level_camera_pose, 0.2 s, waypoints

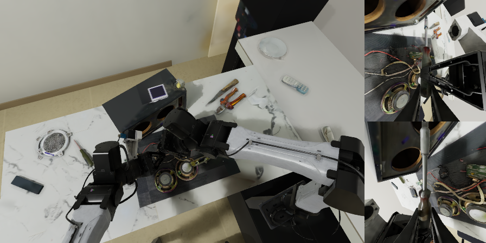R -65 587 165, -62 78 7, 77 63 -10, 24. L -73 586 134, 66 57 49, 66 -76 -1, 20. Camera 720, 0 91 41, 100 0 0
R484647291438578507577563490024 L482646283566557549566424499020

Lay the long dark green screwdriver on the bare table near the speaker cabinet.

R488642291437578506577563491046 L481646283566556550565424499000
